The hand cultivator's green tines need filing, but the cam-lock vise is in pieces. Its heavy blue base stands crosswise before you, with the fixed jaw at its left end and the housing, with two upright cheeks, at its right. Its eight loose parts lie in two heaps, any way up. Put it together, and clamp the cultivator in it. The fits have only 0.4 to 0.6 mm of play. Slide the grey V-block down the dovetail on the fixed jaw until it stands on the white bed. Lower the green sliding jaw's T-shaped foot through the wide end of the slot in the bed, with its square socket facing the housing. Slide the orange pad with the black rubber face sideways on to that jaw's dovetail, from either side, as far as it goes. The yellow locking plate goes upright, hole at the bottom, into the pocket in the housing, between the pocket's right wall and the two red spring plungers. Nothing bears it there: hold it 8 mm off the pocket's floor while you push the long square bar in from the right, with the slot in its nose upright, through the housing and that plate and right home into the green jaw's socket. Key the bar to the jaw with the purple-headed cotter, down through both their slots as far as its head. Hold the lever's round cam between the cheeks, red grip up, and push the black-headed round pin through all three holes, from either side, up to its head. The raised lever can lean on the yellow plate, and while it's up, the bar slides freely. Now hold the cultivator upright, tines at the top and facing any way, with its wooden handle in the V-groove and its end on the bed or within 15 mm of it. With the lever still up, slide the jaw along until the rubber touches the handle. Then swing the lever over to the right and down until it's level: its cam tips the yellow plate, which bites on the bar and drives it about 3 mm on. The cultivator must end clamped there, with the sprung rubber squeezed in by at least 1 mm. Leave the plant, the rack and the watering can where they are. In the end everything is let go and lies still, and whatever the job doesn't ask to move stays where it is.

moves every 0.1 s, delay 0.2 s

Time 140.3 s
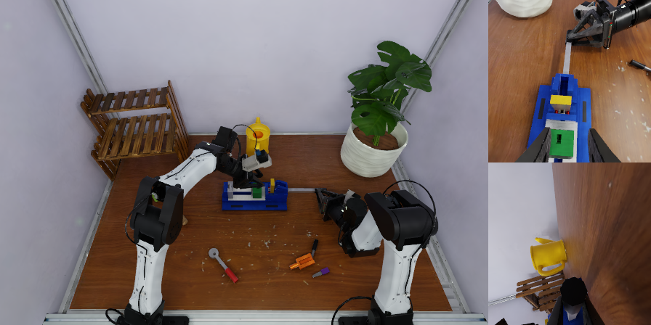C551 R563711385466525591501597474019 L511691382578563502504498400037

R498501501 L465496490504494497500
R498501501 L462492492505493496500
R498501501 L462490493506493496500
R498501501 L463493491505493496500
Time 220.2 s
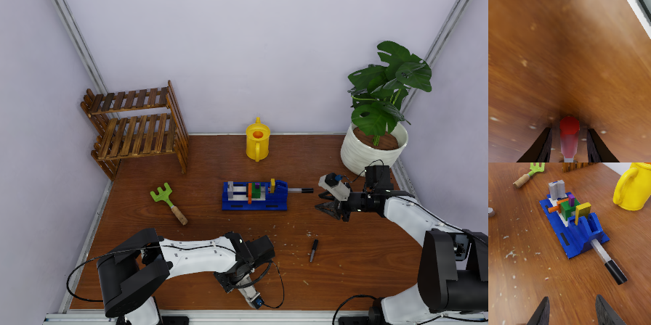C551 R554691363424554536543500590044 L488721312491599511424501435035

hold
L499500500500500500465
L499500500500500500465
L499500500500500500486
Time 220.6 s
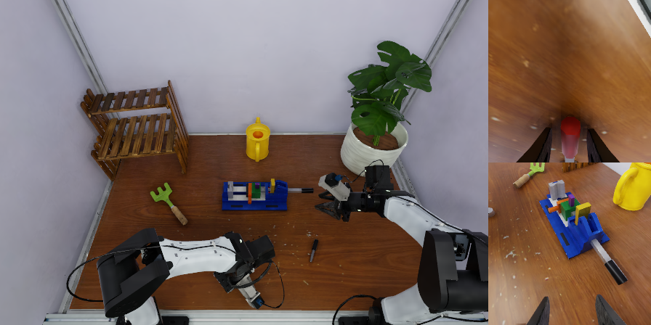C551 R554691363424554536543500590044 L488721312492599511424501435014

L500500500500500500486
L500500500500500500486
L500493500
L500485499
L500478499
L501471500
L503473502
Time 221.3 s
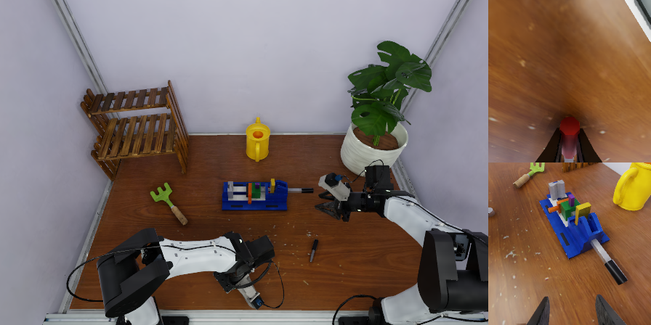C551 R554691363424554536543500590044 L487720312490599510424499435015

L502480501
L500487500
L500489500
L502489501
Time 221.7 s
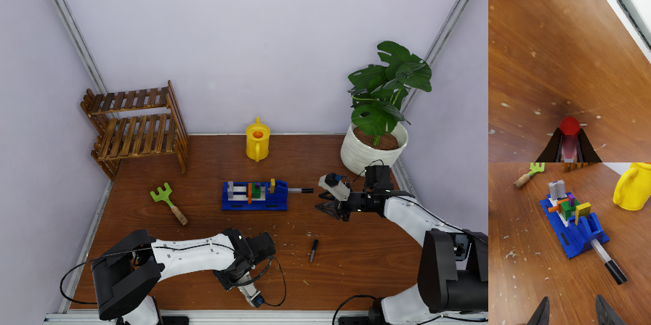C551 R554691363424554536543500590044 L488716312491599510424500435015

L503490502
L503491502
L503493502
L501496501
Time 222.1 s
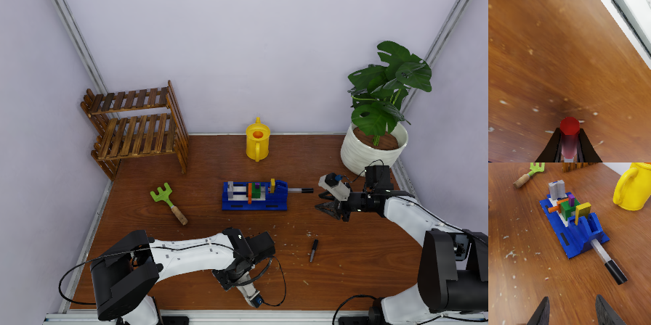C551 R554691363424554536543500590044 L488714312491599510424500435015

hold
hold
hold
L501495502
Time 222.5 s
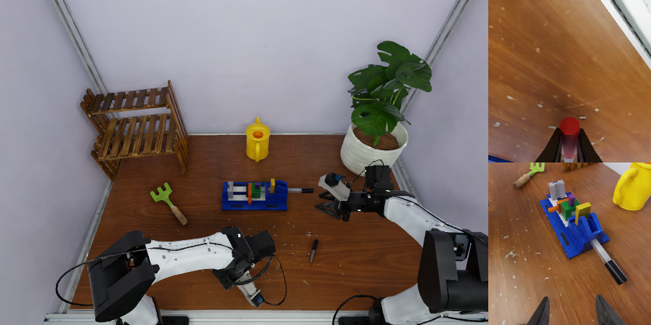C551 R554691363424554536543500590044 L488713312491599510424500435015

L501490502501499499490
L506485506503496497490
L508482510505494496490
L514485517508489494490
L518489522510485492490
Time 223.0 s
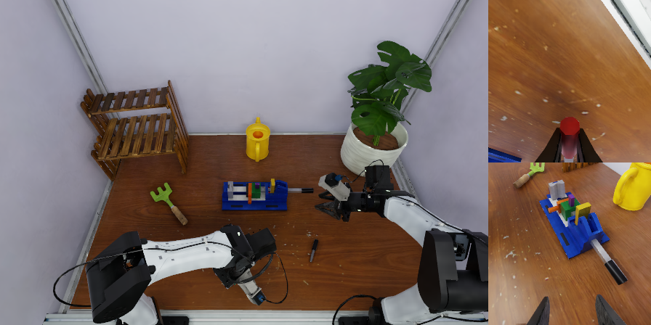C551 R554691363424554536543500590044 L489710313493599512425503434015

L520493527512481490490
L524495531513479488490
L527496534514478487490
L528497535514478486490
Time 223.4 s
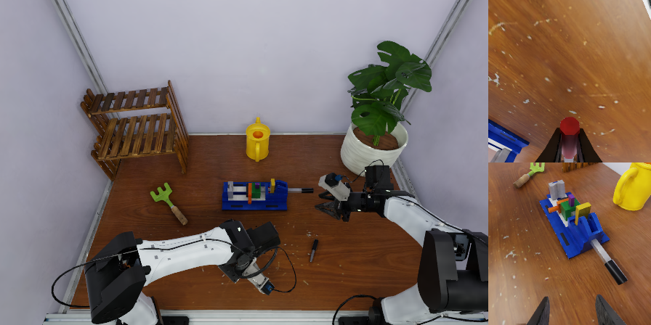C551 R554691363424554536543500590044 L494706318499598519434514426015

L529497536514478485490
L528496536513478484490
L529493537513478483490
L529492537513478482490
